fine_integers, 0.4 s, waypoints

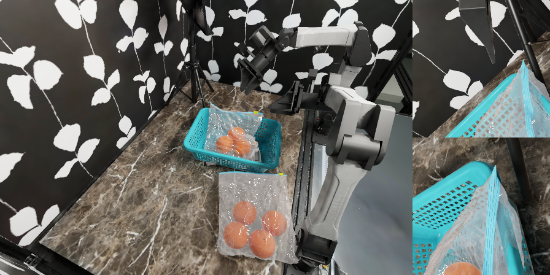R 358 -155 205, 50 51 -70, -8 -77 -63, 74. L 226 -76 208, 99 5 -14, -6 -72 -69, 74. Camera 169 593 677, 31 -64 -70, -90 -45 0
35817,-15535,20535,-24067,3255,-6124,7400,22572,-7623,20809,-19113,7161,-16279,7400

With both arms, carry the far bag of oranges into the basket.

35750,-14359,21802,-23538,2822,-5910,7380,22345,-8003,21414,-19285,7229,-16404,7396
